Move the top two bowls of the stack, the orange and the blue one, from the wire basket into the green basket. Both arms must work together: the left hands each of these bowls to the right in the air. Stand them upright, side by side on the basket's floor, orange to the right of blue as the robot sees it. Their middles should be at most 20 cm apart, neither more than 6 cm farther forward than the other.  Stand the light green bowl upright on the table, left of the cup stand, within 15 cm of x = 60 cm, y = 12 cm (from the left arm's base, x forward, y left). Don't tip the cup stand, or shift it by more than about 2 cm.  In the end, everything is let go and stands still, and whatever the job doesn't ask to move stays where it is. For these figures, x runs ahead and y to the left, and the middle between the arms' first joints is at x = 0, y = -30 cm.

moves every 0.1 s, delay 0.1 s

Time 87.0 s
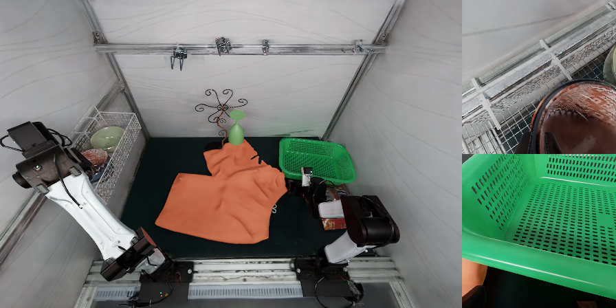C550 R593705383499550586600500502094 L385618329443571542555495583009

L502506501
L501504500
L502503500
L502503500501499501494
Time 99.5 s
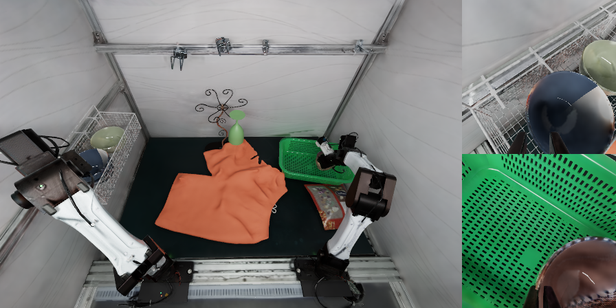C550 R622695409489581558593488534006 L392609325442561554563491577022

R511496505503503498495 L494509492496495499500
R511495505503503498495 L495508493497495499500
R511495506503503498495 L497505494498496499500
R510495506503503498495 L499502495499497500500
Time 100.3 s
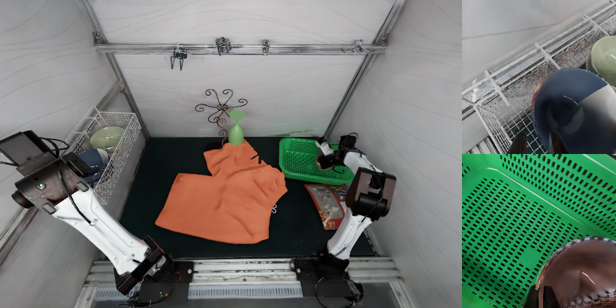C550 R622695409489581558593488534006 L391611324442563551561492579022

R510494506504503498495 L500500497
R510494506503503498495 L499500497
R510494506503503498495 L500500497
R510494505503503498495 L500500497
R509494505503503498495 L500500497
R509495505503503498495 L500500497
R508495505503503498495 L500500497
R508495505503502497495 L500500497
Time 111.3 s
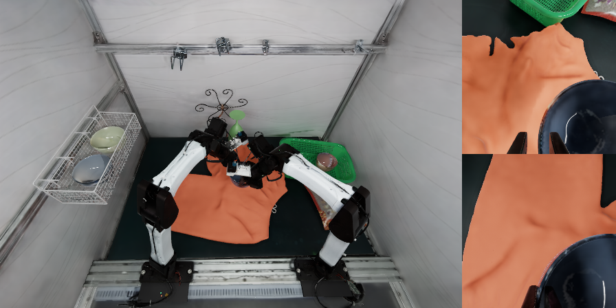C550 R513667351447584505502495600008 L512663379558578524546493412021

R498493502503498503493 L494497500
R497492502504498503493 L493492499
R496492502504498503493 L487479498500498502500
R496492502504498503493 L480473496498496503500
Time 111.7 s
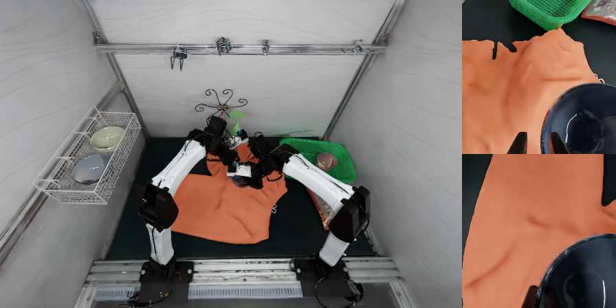C550 R513667351447585505502495600008 L512659379559576526546495412021

R502491507504500503493 L458467491498487503500
R508491512504502503493 L437467488497477503500
R525490525505509504493 L419468485496468503500
R541489536506516504493 L412464484498464502500
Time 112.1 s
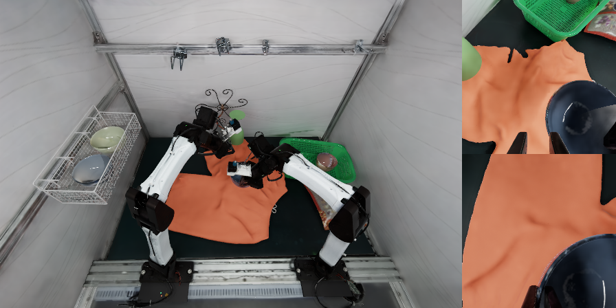C550 R515668353448585507505495600008 L500643378557573538559495420021

R557488548507522504494 L411467485498461502500
R565481553510526504493 L411473487496460502500
R566476557512527505494 L411477489495460502500
R567476557513527504494 L411474490496460502500
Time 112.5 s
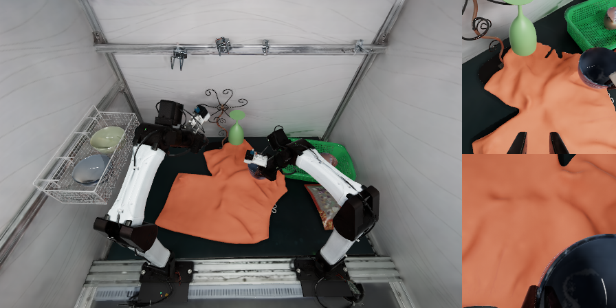C550 R537669370453586521535496594008 L474626374542568560584495446021

R567478558513527504494 L411474487496460502500
R567479558513527503494 L412476483496460501500
R567480561513527502494 L412486482495460500500
R567480564513527501494 L412499485493460499500
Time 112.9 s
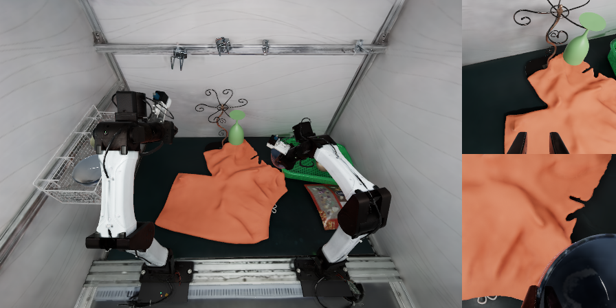C550 R561667387462584539563492577008 L449609369519561577598493482021

R562486564512526501494 L412512488491460498500
R559491561512524500494 L412517489492460497500
R545504549511519500494 L412522489493460497500
R534513540511514500494 L412525489494460497500
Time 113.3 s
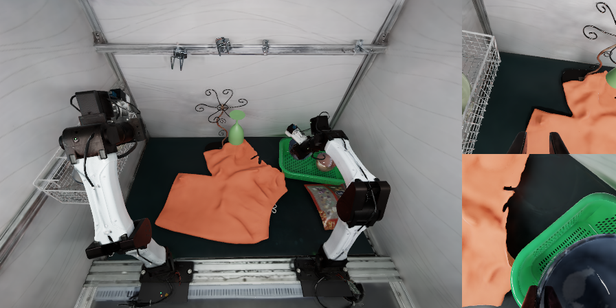C550 R581670403476583550582491556008 L423609365491562578597488521021

R521524529511509499494 L413523488496461498500
R514535523510505499494 L414518487499461499500
R508538519509502499494 L423514487500465500500
R508533520510501499494 L432513488500469501500
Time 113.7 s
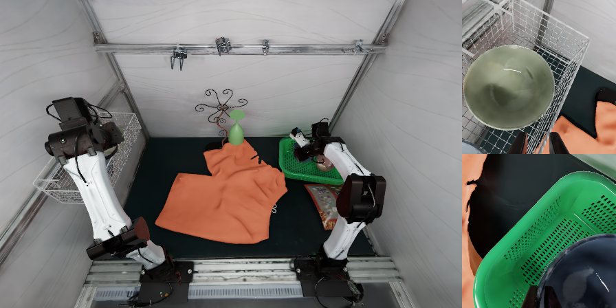C550 R586684406479583551587491549008 L399615362468565569582483554021

R508521521512501498494 L449511491499477502500
R507513521513501498494 L459512494498482501500
R506503520513500498494 L472513497496487501500
R505498518512500498494 L478514498495490501500
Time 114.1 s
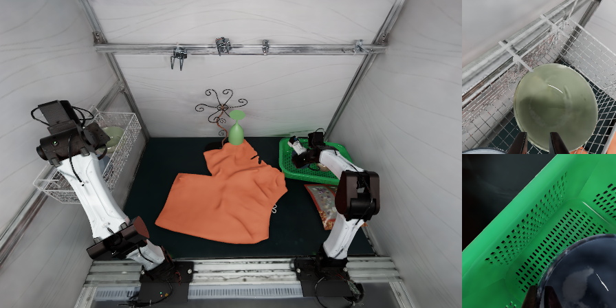C550 R587695408481583553588490547008 L390614360457562566572480566021

R504494516511499498494 L482515498494493501500
R504492514509499498494 L484515498494494501500
R504491512508499499494 L484515498494494501500
R504492511507499499494 L484516498493494501500
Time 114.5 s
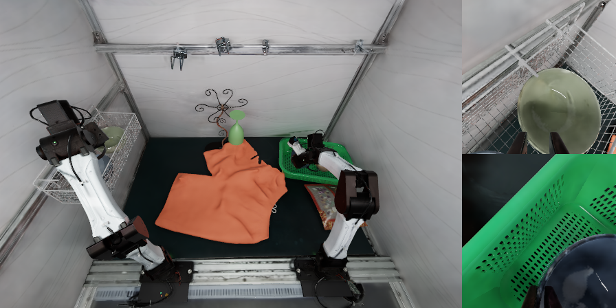C550 R587695409481581555588489547008 L389614360457562566572480566021

R504491511508499499494 L485516497493494501500
R504491511508499498494 L485516497493494501500
R503491510508499498494 L485516497493494501500
R503491510507499498494 L485516497493494501500
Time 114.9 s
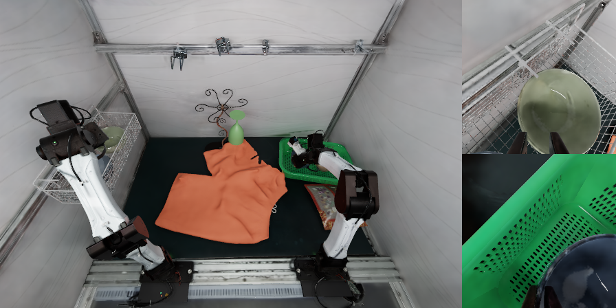C550 R587695409481581555588489546008 L389614360456562565572480567021

R503491509507499498494 L485516497493494501500
R503491509507499499494 L486514498494495501500
R503492509507499499494 L490510498496496501500
R502491509507498499494 L494504498498498501500
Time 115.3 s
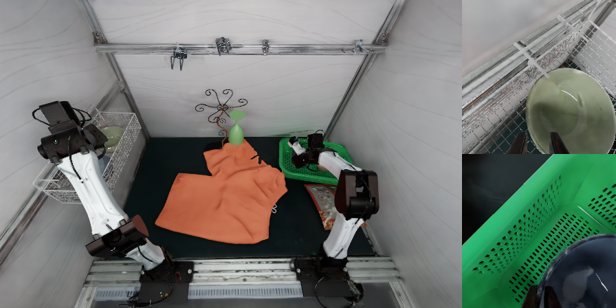C550 R587695409481581555588489546008 L386618360454565561569483571021

R503491509507498498494 L497500498
R502492509507498498494 L498498498
R502491509507498499494 L499498498
R503491509507498499494 L499498499
R503491509507498499494 L499498498
R503491509507498498494 L499498498
R502491509507498499494 L499498498
R502491509507498499494 L499498498
R502491509507498499494 L499498499
R502491509507498499494 L499498499
R502491509507498498494
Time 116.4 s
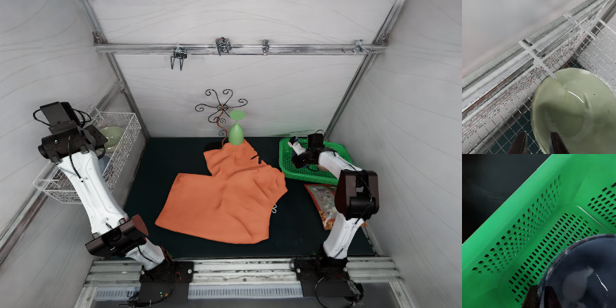C550 R588695409481581556588489546008 L386618359453565560568484571021

R502492508506498499494
R501494506505498499494
R501495504504498499494
R500495504504498499494
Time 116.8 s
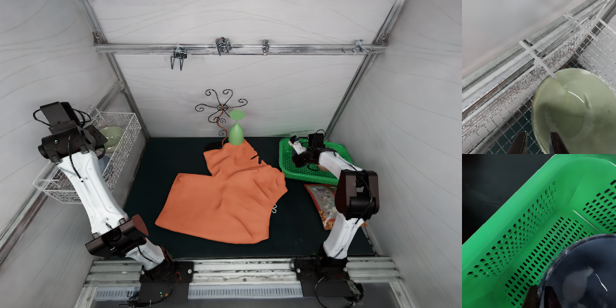C550 R588694410481580558588487546008 L386618359453565560568484571021

R500495503504498499494
R500496503503498499494
R500496503503498499494
R500495503503498499494
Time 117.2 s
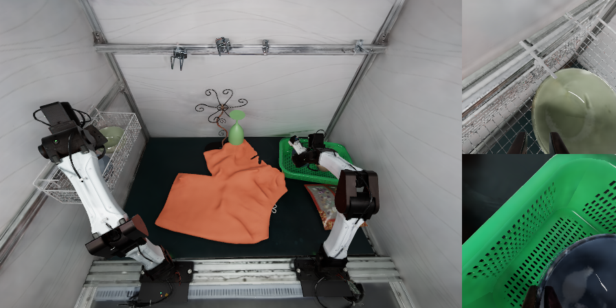C550 R588694411481579558588487546008 L385618359453565560568484571021

R500495503503499499494
R499500504 L497500502
R499505505501498499494 L494502504499499500500
R498511506500498499494 L488508509498499499500
R497515506499498499494 L484514514497499497500
R497513507499498499494 L487521512495499496500
R497508508 L493522511495500496500
